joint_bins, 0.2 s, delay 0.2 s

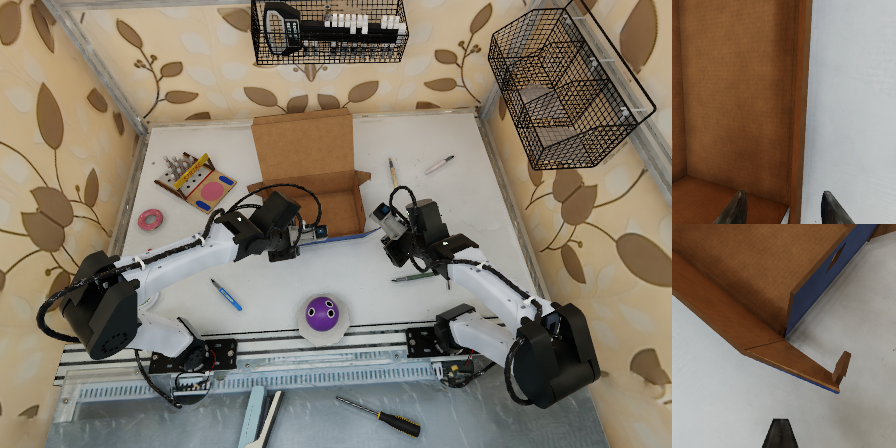R joints 20 59 28 -22 -14 -19, 241 -173 78, 47 44 -77, 69 -72 0, 0. L joints -46 84 55 -32 -5 42, 251 59 95, 38 -29 -88, -93 -10 -36, 44. Camera -141 -33 889, 48 -2 -88, -6 -100 -1

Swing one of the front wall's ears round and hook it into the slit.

128 128 128 128 128 128 1 128 128 128 128 127 128 0
